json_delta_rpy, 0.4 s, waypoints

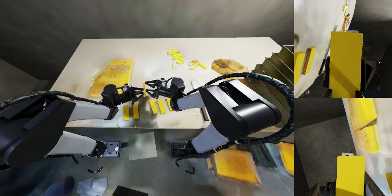R 346 -8 138, 38 92 -11, -25 -1 -97, 60. L 312 15 139, 44 -88 -14, 31 0 95, 28. Camera 45 -15 571, 46 1 -89, 0 -100 -1

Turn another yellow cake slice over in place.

{"right": {"position": {"x": 2.4, "y": 5.6, "z": -4.6}, "rotation": {"roll": 0.3, "pitch": 1.3, "yaw": 0.9}}, "left": {"position": {"x": -1.0, "y": -0.9, "z": 6.9}, "rotation": {"roll": -0.4, "pitch": -1.7, "yaw": -0.6}, "grip": 0.19}}
